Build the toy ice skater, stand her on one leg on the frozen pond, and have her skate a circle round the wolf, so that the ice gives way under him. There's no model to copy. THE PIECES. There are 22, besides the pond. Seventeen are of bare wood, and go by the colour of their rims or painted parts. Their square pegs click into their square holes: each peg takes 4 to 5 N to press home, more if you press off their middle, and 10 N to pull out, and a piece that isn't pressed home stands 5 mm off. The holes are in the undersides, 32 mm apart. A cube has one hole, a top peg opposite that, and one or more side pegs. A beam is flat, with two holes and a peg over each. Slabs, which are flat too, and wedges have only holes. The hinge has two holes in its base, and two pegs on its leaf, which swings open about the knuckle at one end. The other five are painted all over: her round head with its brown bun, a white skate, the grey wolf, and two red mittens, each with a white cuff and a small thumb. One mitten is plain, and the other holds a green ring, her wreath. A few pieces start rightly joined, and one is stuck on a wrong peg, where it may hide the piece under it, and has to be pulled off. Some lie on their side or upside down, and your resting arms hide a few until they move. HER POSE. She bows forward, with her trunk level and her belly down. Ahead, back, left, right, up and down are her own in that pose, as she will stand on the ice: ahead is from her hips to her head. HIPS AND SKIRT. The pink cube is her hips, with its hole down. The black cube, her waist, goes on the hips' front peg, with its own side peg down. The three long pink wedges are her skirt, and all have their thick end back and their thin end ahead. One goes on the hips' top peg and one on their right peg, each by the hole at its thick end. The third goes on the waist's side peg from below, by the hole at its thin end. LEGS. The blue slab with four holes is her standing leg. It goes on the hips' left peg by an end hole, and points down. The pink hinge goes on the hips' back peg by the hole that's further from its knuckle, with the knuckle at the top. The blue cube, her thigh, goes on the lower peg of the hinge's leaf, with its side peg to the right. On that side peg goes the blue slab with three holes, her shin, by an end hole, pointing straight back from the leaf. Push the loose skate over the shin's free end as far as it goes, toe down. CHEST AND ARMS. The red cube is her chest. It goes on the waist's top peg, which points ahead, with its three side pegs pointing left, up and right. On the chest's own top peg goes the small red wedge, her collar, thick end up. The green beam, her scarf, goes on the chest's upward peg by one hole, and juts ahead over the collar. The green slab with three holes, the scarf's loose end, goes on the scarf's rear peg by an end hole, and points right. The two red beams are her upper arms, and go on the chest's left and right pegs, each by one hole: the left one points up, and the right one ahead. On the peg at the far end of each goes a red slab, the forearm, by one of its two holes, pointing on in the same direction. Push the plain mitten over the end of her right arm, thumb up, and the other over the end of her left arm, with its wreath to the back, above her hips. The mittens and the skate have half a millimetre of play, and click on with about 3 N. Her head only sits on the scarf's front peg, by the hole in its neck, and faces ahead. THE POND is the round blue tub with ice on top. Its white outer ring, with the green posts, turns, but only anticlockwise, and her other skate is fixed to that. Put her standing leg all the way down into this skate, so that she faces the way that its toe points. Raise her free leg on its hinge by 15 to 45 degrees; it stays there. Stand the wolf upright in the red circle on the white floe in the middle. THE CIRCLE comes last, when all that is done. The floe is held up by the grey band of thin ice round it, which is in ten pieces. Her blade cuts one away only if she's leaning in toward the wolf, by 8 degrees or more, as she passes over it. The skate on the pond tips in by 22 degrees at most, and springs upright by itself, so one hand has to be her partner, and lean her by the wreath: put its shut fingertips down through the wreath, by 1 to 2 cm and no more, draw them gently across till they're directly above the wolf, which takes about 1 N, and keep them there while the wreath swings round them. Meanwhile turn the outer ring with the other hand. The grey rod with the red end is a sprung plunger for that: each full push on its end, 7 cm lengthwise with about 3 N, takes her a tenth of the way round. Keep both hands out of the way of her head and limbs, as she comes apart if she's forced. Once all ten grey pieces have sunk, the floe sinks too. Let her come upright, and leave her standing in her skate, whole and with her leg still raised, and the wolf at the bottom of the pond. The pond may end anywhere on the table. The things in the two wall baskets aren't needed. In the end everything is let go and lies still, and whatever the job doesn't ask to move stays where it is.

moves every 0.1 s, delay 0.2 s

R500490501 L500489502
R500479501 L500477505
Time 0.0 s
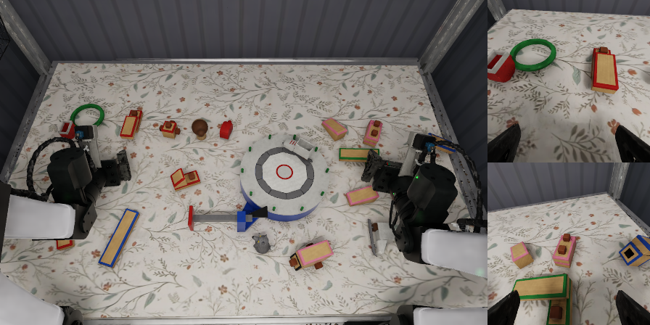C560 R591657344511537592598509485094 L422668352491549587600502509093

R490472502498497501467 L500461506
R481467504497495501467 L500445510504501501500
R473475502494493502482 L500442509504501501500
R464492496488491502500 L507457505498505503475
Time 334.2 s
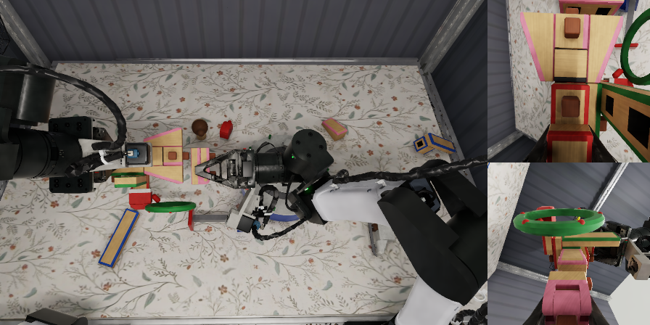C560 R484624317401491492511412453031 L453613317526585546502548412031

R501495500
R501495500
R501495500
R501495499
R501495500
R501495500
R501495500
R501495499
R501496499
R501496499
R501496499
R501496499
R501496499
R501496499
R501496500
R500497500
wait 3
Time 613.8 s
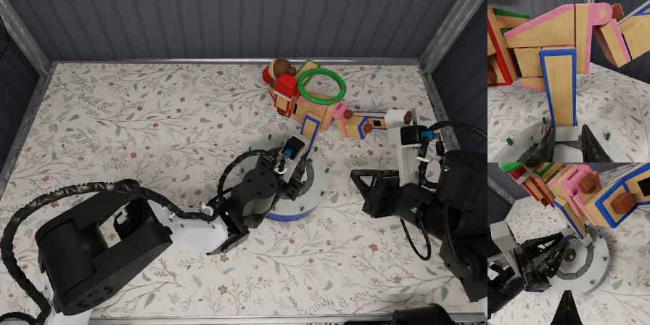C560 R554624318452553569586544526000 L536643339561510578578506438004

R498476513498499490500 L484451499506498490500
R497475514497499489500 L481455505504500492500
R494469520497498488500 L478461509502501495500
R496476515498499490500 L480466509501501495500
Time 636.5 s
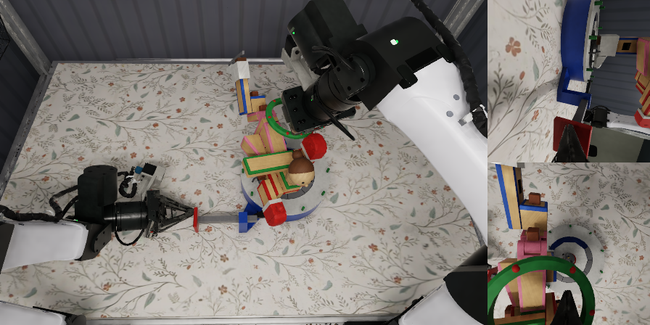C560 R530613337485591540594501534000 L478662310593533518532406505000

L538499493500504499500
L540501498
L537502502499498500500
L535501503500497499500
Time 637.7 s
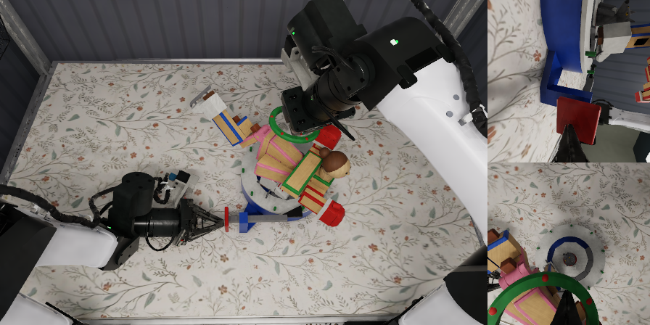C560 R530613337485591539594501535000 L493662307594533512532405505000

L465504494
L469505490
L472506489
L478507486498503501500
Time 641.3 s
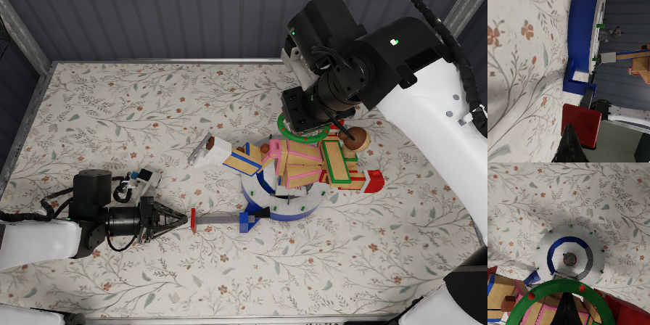C560 R530613337485591539594501535000 L476663308593533515533406505000

L529498497
L529500500500497501500
L529500504500496500500
L534500505501496500500
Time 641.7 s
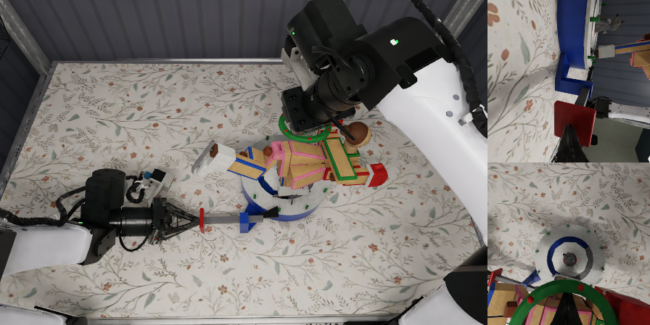C560 R530613337485591539594501534000 L484661306594533512532405503000

L535500505501497499500
L528499507501496499500
L522497509501495498500
L513496510502495499500
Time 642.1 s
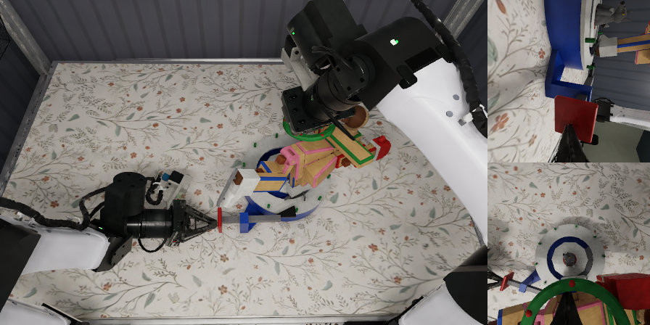C560 R530613337485591539594500534000 L494662304594533510533406503000

L508496510502495499500
L490498510502495499500
L475500510502495500500
L474501508502496500500
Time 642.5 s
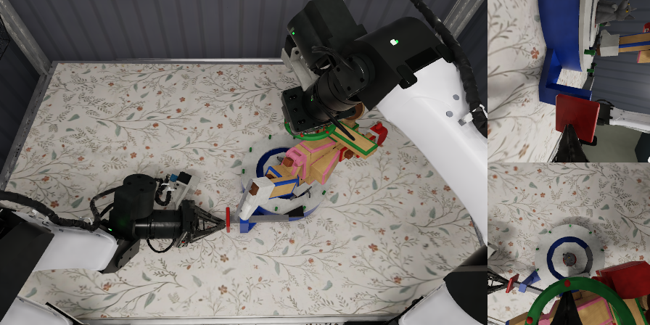C560 R530613337485591539594500534000 L496662304594533511533406504000

L468502501501497501500
L465505492
L468507488
L472507488
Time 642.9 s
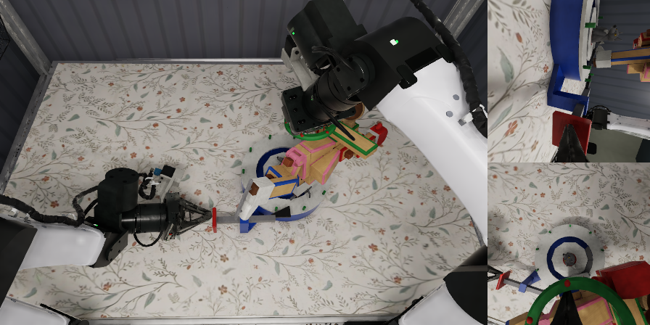C560 R530613337485591539594500534000 L486661310593532518532405504000

L477509485498503501500
L500507486498504501500
L523504488498504500500
L538502491499504500500
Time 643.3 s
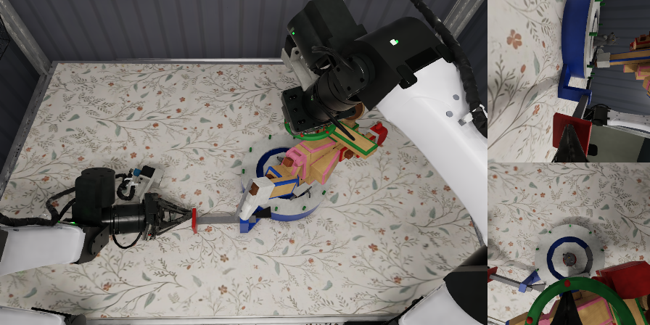C560 R530613337485591539594500534000 L477661309593533519532406505000

L539503497
L536503502499498500500
L535501505500496499500
L528499507500496499500
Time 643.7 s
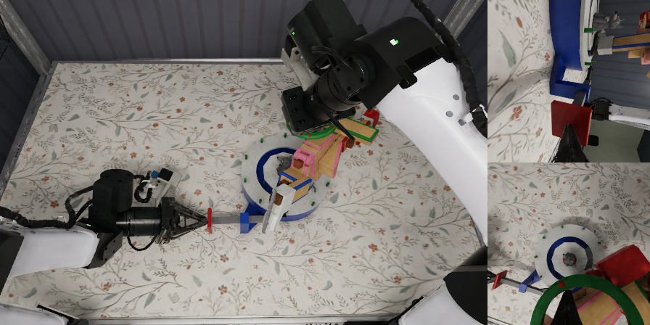C560 R530613337485591539594500534000 L490661305594533511533406502000

L522497510501495499500
L513496511502495499500
L508496511503495498500
L490498510502495499500
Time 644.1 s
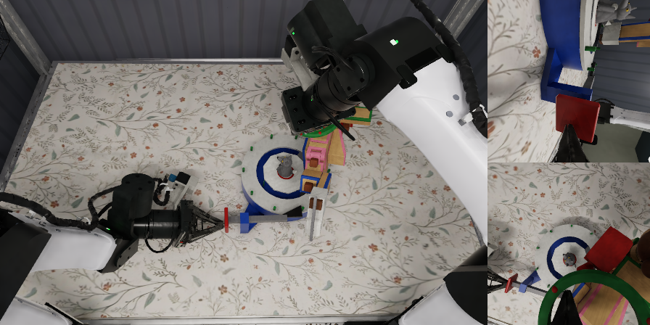C560 R530613337485591539594500534000 L496662304594533510533406504000

L475500510502495500500
L473500508502495500500
L467502501502497501500
L465505493
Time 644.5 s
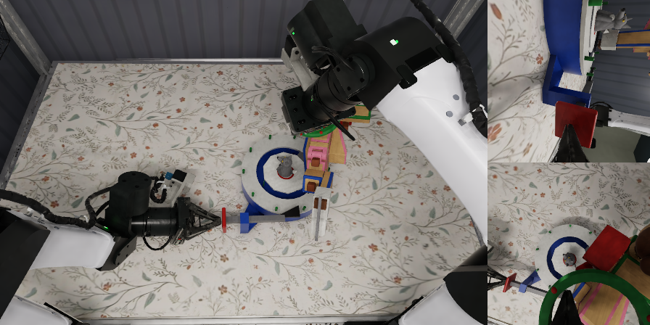C560 R530613337485591539594500534000 L491661309593533516532405505000

L469507489499501501500
L472507488
L477508485498503501500
L500507485498504501500
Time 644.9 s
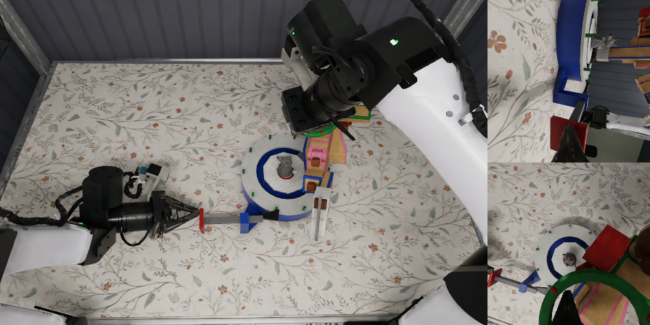C560 R530613337485591539594500534000 L480660311592532520532405504000

L522505487498504500500
L538503490499504500500
L539504496
L537504501498498500500
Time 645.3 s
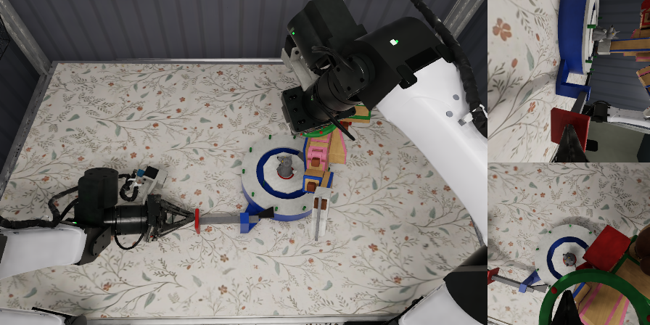C560 R530613337485591539594500534000 L484660307594532514532405502000

L535503504499497499500
L527501506500496499500
L521497509501495499500
L513496511502495499500
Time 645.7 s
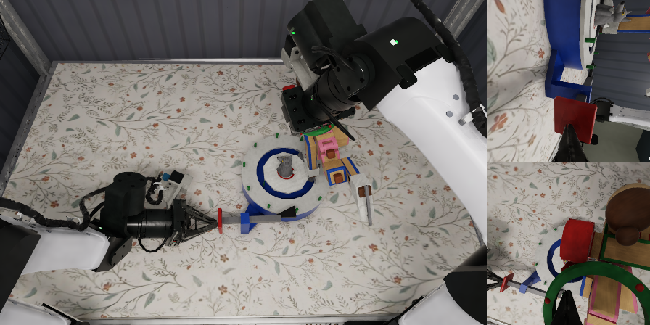C560 R530613337485591540594500534000 L494662304594533510533406503000

L508496511503496499500
L491498510502495499500
L476499510502495500500
L474500508502495500500
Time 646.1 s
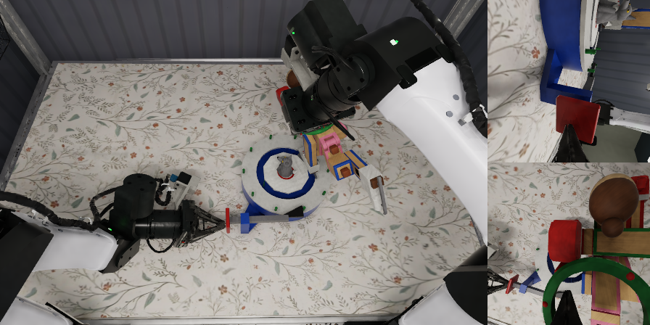C560 R530613337485591540594500534000 L496662304594533511533406504000

L472502501502497501500
L475505493
L476506490
L479506490
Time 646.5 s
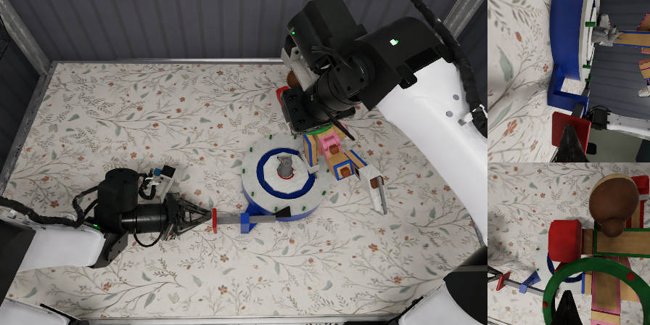C560 R530613337485591540594500534000 L487661309593533517532406504000

L484507489
L491507489
L492506489498502501500
L493505490
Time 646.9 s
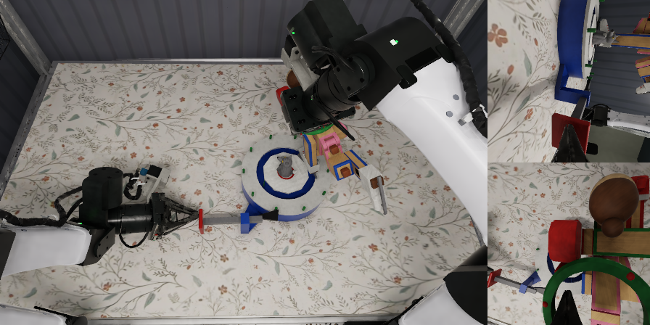C560 R530613337485591540594500534000 L481661309593533518533406504000

L491504492
L492504492
L492504492
L493503494
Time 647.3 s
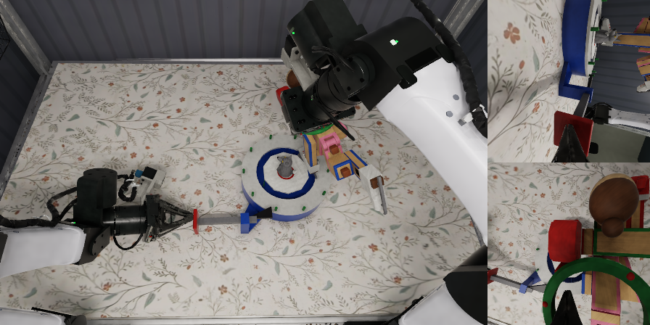C560 R530613337485591540594500534000 L479662308593533517533406504000

L495502496
L498501497
hold
hold
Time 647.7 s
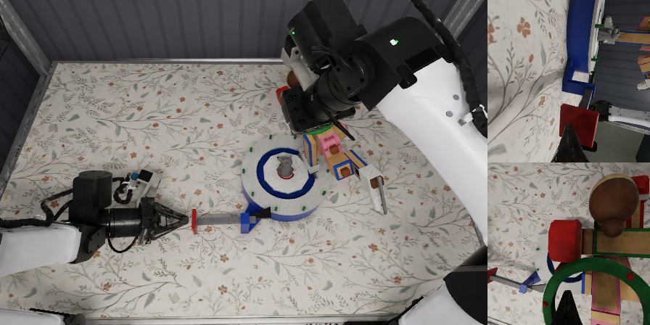C560 R530613337485591540594500534000 L477662307593534516533406505000

hold
hold
hold
L515499500
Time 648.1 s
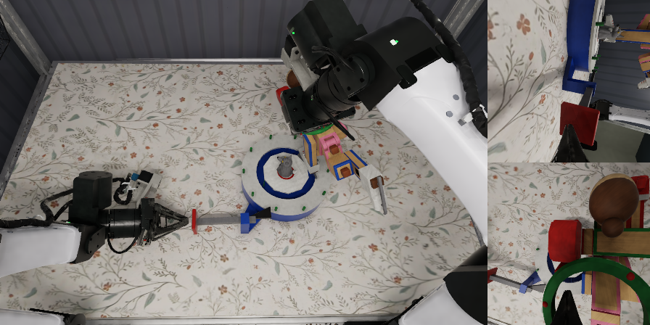C560 R530613337485591540594500534000 L477662307593534516533406505000

L530499499
L529499500
L528502502499497500500
L529504504499496499500
L534503504499496499500
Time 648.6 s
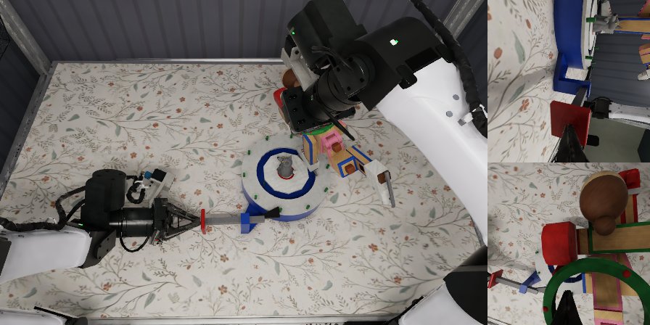C560 R530613337485591540594500534000 L485660306594533513533406502000

L535502505500496499500
L527500507500495499500
L521498509501495499500
L513497510502495499500
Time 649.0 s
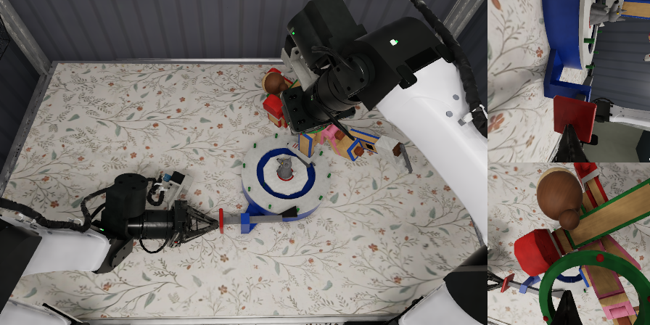C560 R530613337485591540594500534000 L495662304594533511533406503000

L508497510502495499500
L490499510502495499500
L476501510501495500500
L474501507501496500500
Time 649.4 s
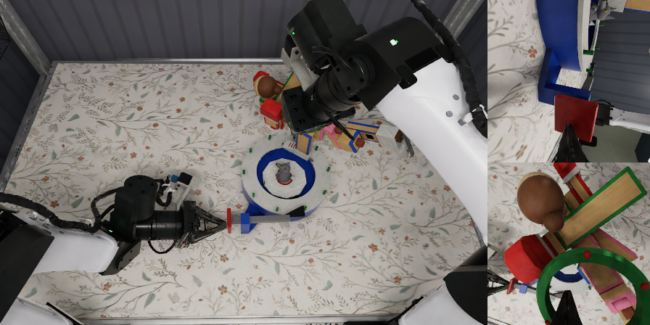C560 R530613337485591540594500534000 L497662304594533511533406504000

L472503500
L475505493500500501500
L476507490
L479507490
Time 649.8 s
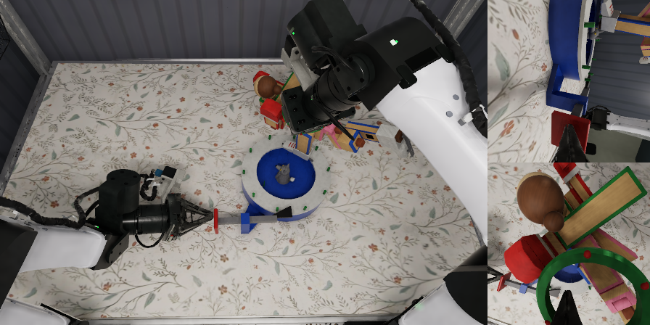C560 R530613337485591540594500534000 L488661309593532517532405505000

L483507489
L490507489
L492507489
L493507490
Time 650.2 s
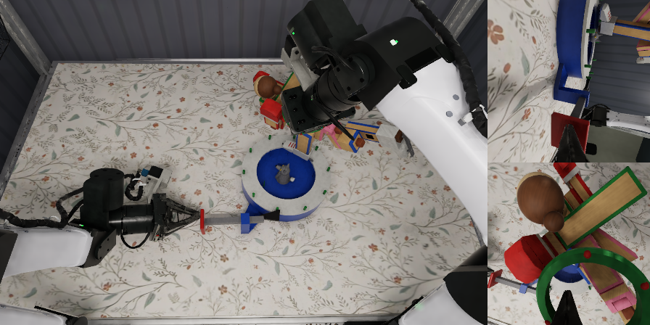C560 R530613337485591540594500534000 L482660309593532518532405504000

L491506490
L491505491
L491505491
L493505492
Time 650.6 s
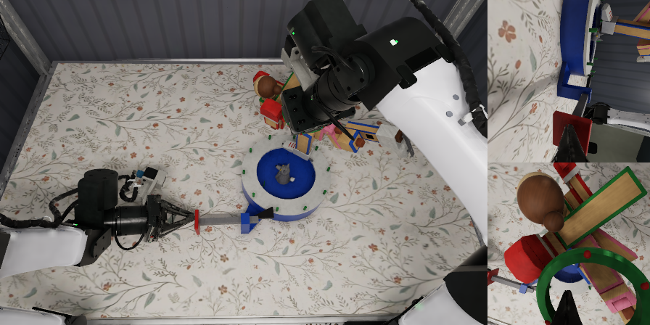C560 R530613337485591540594500534000 L479661308593532518532405504000

L496504493
L498503495
L500502496
L500502498
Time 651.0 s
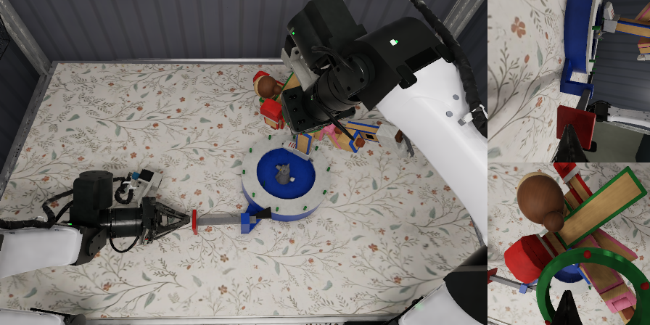C560 R530613337485591540594500534000 L478662307593533516532405505000

L500502498
L500502498
L500502498
L500502498
L500502498
L500502498
L500502498
L500502498
L500502498
L500502498
L499502498
L500501499
hold
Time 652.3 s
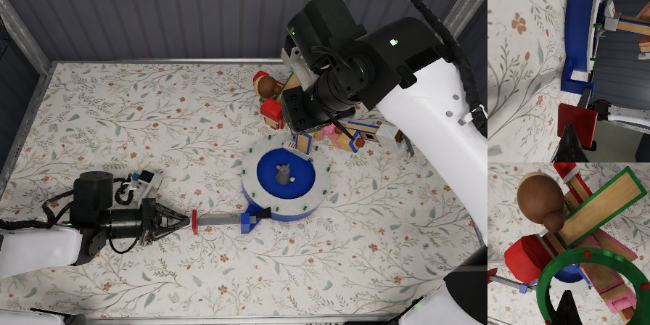C560 R530613337485591540594500534000 L478662306593533516532406505000

hold
R506498505 L494500500
R511496511500499500500 L489500499500499501500
R513495515 L484500498
R513493518 L483499497
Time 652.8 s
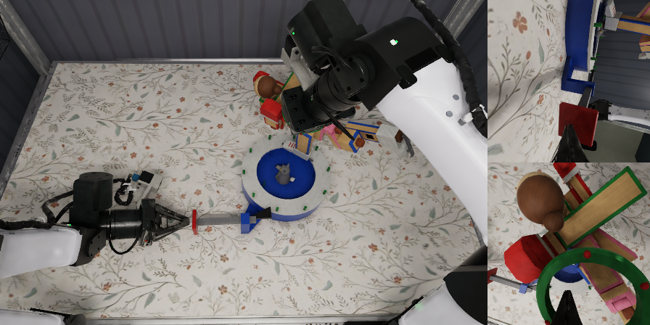C560 R531614337486591539594500534000 L476662306593533517533406505000

R510492517 L486495497499501500540
R508492516502497501500 L489490498499502500540
R508493517501497500500 L492485499500502499532
R509493517 L492483498500502499507
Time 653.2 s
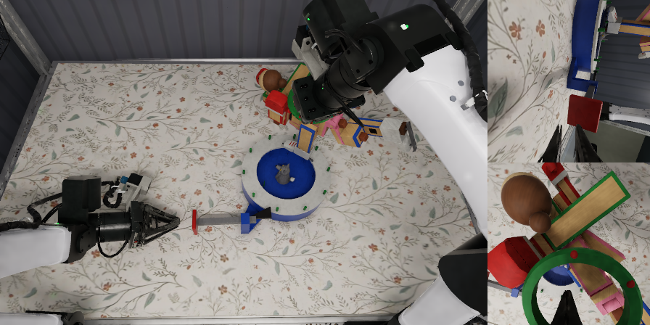C560 R536613343486591539594500533000 L471662306592534518534406506040

R509495517 L492484497
R510496516 L492484497
R509497515 L492483497
R509496516 L491483497497501499500
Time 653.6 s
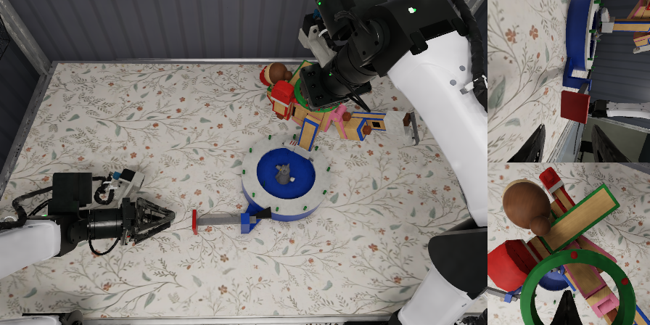C560 R539612349487591539594500534000 L468658306592534519534406504046

R505493510502498502500 L491483496497501499500
R502488505504498502500 L492483496497501499500
R499480502507498503500 L492482495498502498500
R498473502510498504500 L492482495498502498500
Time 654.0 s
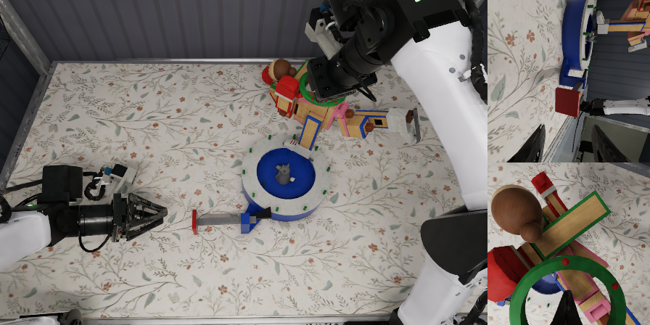C560 R542613352487591538594500534000 L465654307592534519534406504046

R499462502514498506500 L495485496498501498500
R499453502517498507500 L499490495497501498500
R499455501516498507500 L501493495497501498500
R499457502516499507540 L500493497497501498500
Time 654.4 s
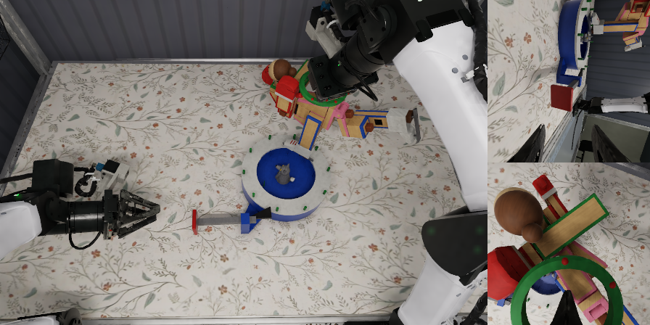C560 R542610352485590542594500534000 L463651306592535518535406503046

R498461503515499507540 L500493498498501498500
R498463504515499506532 L500493500
R499465503514499506508 L500493501
R499470503512499505500 L500493501
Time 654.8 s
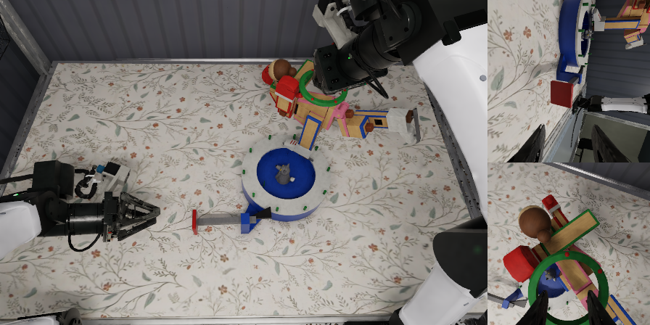C560 R542603352482585549594500535043 L463651305592535517535406504046

R499472503511499505500 L500493501
R499473503510499504500 L500493501
R499472502511499504500 L500493501
R499469502512499505500 L500493501
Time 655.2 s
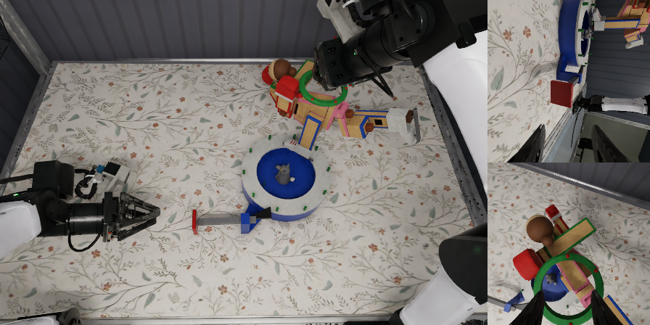C560 R542600352480583553594500535046 L463651305592535517535406503046

R500468502512499505500 L500494501
R500470502511499505500 L500497500
R499474502510499504500
R499476503509499504500
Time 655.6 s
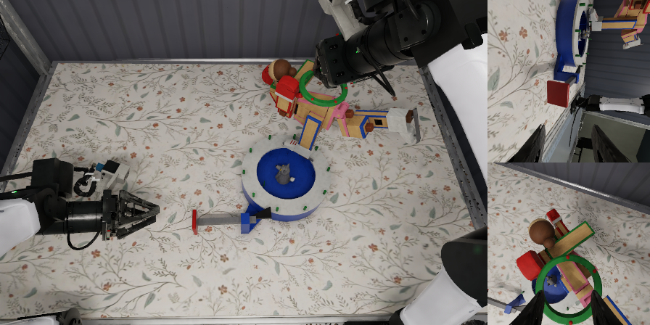C560 R542598352479581555594500535046 L463649306593534517533406504046

R500477503509499503500
R500477502509499503500
R500477502509499503500
R500477502509499503500
R500477503509499503500
R500477502509499504500
R500477502509500504500
R500477502509500504500
R500478502508500503500
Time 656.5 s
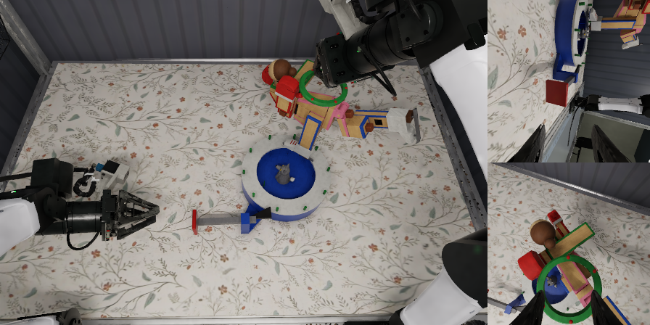C560 R541598352479581555594500535046 L464649305593533516533406505046

R500478502508500503500
R500479502508500503500
R500479502508500503500
R500479502508500503500
R500479502508500503500
R500479502508500503500
R500480502507500503500
R500483501506500502500
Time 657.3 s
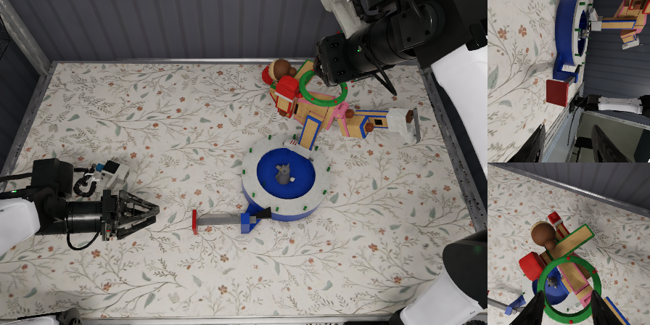C560 R541596352478579557594500535046 L464650305593533516533406505046

R500488502504500502500
R500493502503500501500
R500494502
R500494502
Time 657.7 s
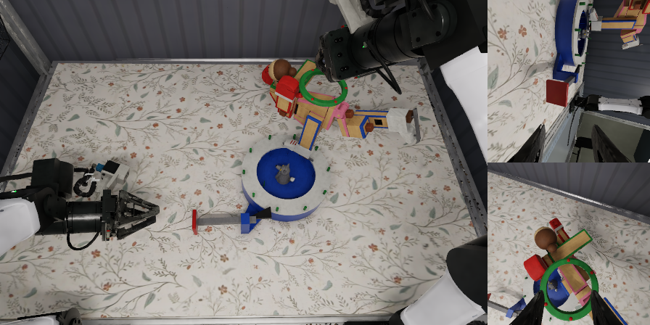C560 R541593352477577559594500535046 L464650305593533516533406505046

R500495501
R500495501
R500495501
R500495501
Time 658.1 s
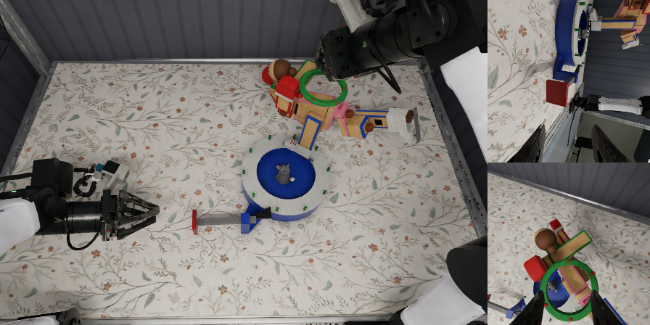C560 R541593352477577560594500535046 L464650305593533516533406505046

R500496501
R500496501
R500496501
R500496501
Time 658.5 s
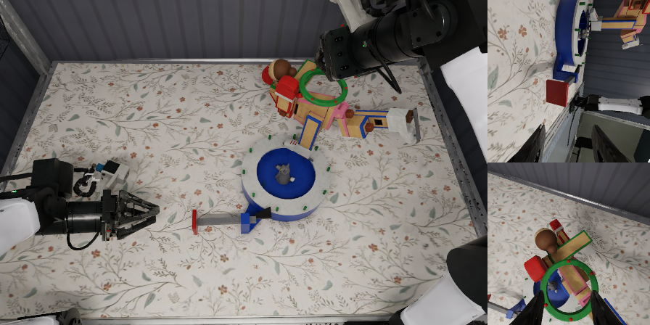C560 R541593352477577560594500535046 L464650305593533516533406505046

R500496501
R501496501
R501497501
R500497500
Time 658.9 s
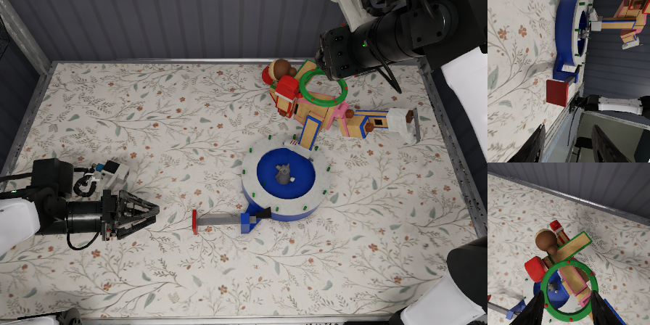C560 R541593353477576560594500535046 L464650305593533516533406505046

done
